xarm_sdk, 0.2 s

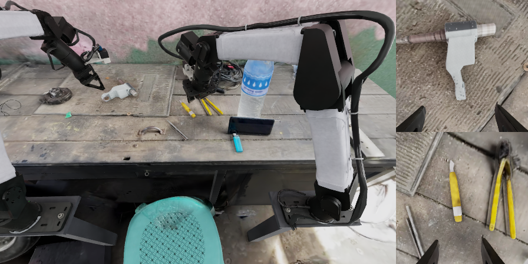R 387 -55 103, 34 15 -93, 43 -90 1, 46. L 492 349 104, 23 -30 -93, -82 -57 -2, 79. Camera -109 -43 502, 63 -4 -77, -3 -100 2
right.set_servo_cartesian([387.1, -55.2, 103.4, 179.2, -21.9, 25.8])
right.set_gripper_position(422)
left.set_servo_cartesian([492.2, 348.7, 104.0, -179.0, -21.8, -55.3])
left.set_gripper_position(730)

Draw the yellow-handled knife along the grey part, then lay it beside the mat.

finish()
